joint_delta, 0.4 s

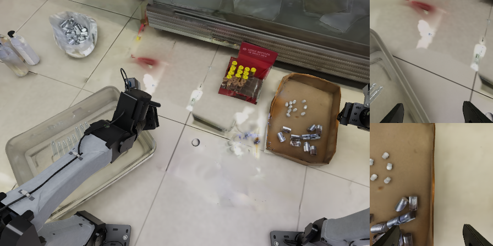R joints -27 98 76 -45 -5 -9, 364 -475 129, 38 -10 -92, -28 -96 -1, 71. L joints -26 78 51 -21 -17 -27, 353 192 155, 71 -2 -71, 9 -99 12, 66. Camera -2 52 800, 45 1 -90, 4 -100 1

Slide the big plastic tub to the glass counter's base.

R513464528469472506515 L575390450436565530494
